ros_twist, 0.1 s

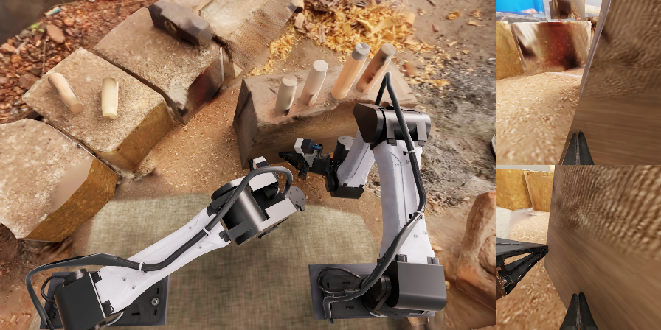R 371 -128 50, 39 90 -18, 92 -39 4, 0. L 349 -30 48, 93 35 -10, 35 -94 -3, 0. Camera 53 -4 784, 37 -2 -93, -3 -100 1

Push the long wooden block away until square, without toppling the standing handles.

right_twist: {linear: {x: 0.016, y: 0.010, z: -0.002}, angular: {x: 0.00, y: 0.00, z: 0.00}}
right_gripper: {position: 0.000}
left_twist: {linear: {x: 0.026, y: 0.006, z: -0.002}, angular: {x: 0.00, y: 0.00, z: 0.00}}
left_gripper: {position: 0.000}
